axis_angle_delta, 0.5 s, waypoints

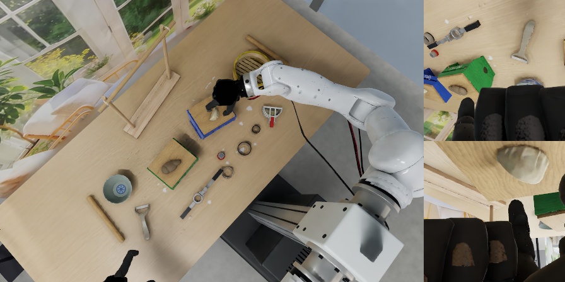R 469 -127 163, -26 50 -82, -89 -46 0, 39, tips -13 -129 179, -5 -188 184, 3 -140 115, 13 -136 104, 23 -130 90. L 282 429 275, -44 -69 -58, 84 -9 -53, 83, tips -64 103 182, -62 211 182, -9 137 114, 2 136 103, 13 133 91. Camera 287 129 1130, 12 -16 -98, -75 -66 1

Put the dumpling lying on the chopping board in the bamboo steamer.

right position: 0.4 1.1 -1.9; rotation: 0.84 -0.06 0.54 0.9; gripper: 3.8
left position: 0.0 0.0 0.0; gripper: 8.2; thumb: 0.0 0.0 0.0; index: 0.0 0.0 0.0
